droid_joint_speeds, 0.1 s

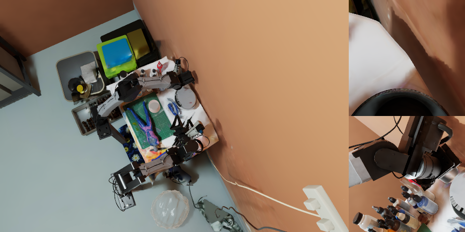R joints 7 105 65 22 -65 32, 432 -7 224, 30 94 -13, 60 -29 -74, 92. L joints 0 138 110 -43 -39 -61, 525 314 43, 25 63 -74, 92 -39 -2, 81. Camera 272 -289 1450, 10 25 -96, 93 -36 0

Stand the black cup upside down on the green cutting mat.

[0.00, 0.00, 0.00, 0.00, 0.00, 0.00, 0.00, 0.00, 0.01, -0.01, 0.00, 0.01, 0.01, 0.17]
